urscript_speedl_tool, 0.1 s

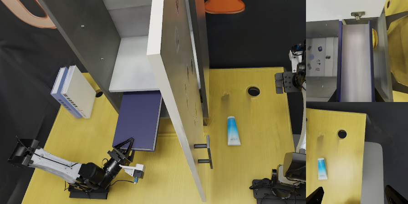R 302 798 521, 3 89 45, 100 0 -7, 95. L -290 867 400, 64 -6 77, 0 100 9, 37. Camera 1102, -20 82 54, 97 23 0

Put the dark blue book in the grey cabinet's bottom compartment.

speedl(in_tool([0.000, 0.000, 0.000, 0.00, 0.00, 0.00]), a=5) # right
rq_move(0) # right
speedl(in_tool([-0.132, 0.047, 0.124, 0.00, -0.23, -0.20]), a=5) # left
rq_move(255) # left
